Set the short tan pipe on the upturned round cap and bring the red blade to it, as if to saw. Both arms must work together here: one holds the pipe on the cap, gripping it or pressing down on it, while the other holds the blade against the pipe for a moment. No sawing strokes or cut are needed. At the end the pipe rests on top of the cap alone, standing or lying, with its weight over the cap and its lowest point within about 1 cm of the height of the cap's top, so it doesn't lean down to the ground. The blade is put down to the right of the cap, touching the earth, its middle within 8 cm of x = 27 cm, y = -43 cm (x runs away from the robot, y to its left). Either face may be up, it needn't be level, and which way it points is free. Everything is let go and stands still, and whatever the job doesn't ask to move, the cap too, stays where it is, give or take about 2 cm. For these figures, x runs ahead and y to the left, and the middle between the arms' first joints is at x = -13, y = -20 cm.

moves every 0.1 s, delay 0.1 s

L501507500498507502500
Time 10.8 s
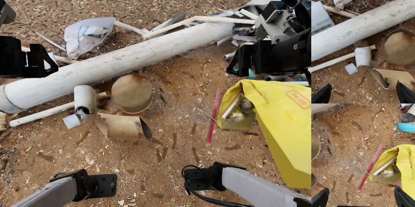C564 R568565310496590542600500509092 L434561302497587549600500506092

L502515500496515504500
L504520500495521506500
L505521501495525506500
L505520502496527505500
L505520503497528504500
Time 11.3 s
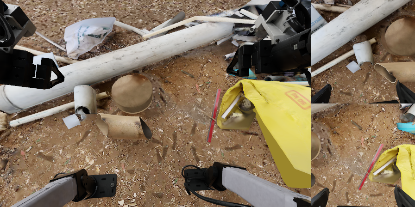C564 R568565310496590542600500509092 L435568301501590543599505487092

L506520503498528504500
L507520502499529503500
L507520501499529503500
L507520501500529502500
L508520501500529501491
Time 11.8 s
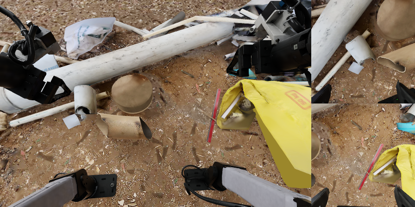C564 R568565310496590542600500509092 L437577300509593535589508456092

L508520500501529501491
L509519500502530500488
L509519499502530500492
L510519500503530499490
L510520500503529498493
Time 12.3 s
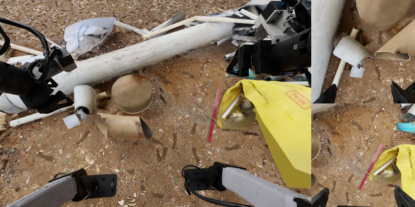C564 R568565310496590542600500509092 L439586298518594528569508428075

L511520499504529498490
L511520498505529497492
L512519498506529497490
L512519498506529496493
L513521498507529496490
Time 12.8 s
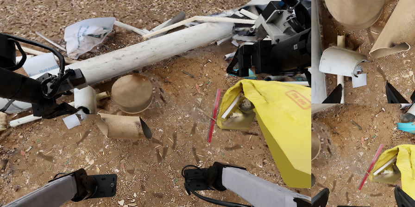C564 R568565310496590542600500509092 L442595296527594521541508409059

L514522498507528495492
L515522498508527495492
L515520499508524495495
L514517499507521495500
L513513500506516496500
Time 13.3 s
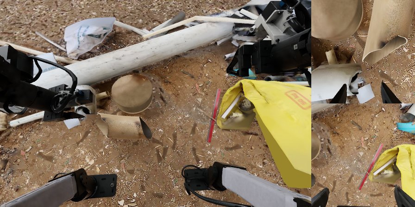C564 R568565310496590542600500509092 L446604294535592516511513401047

L512511502505511496500
L511509503504508496500
L512507503503507496500
L512506503503506496500
L511507503503505496500
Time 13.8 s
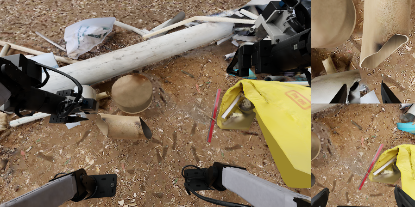C564 R568565310496590542600500509092 L447609293537591516500517401047

L511507502503505496500
L510504502502504496500
L509501502502503496500
L508500503502503497500
L508500502501502497500
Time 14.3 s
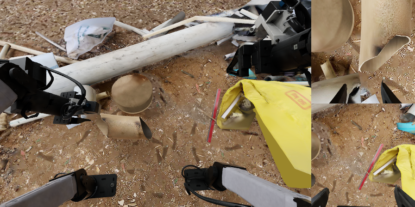C564 R568565310496590542600500509092 L449611293538591515497518402047

L507499502501502497500
L506499502501502497500
L506499502501502497500
L506499502501502497500
L506499502501501497500
L506499502501501497500
L506499502501501497500
L505500502501501497500
L505500502501501497500
L505500502501501497500
L505500502501501497500
L505500502501501497500
L504500502501501497500
L504500502
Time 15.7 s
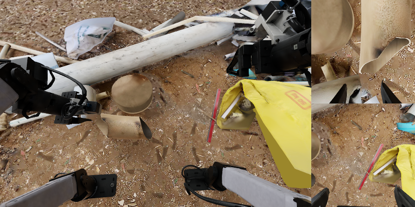C564 R568565310496590542600500509092 L449611294539591515496518402047

L504500501
L503499501
L503499501
L503499501
L502499501
L502499501
L502499501
L502499501
L506509505501502499500
L508518508501503499500
L508517505499503499500
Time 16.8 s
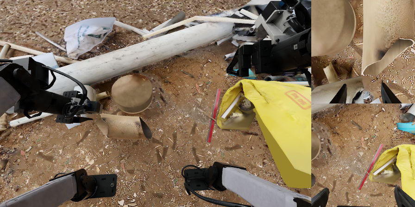C564 R568565310496590542600500509092 L450613295540590517494521402047

L508516502
L508514503
L508515502
L507513501
L505509500
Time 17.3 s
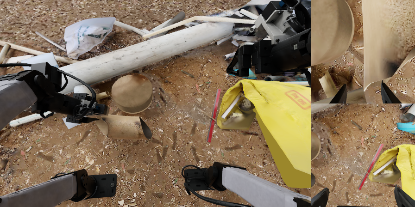C564 R568565310496590542600500509092 L453620297541590515490521403047

L505507500
L505507500
L505508500
L505509500
L505509500
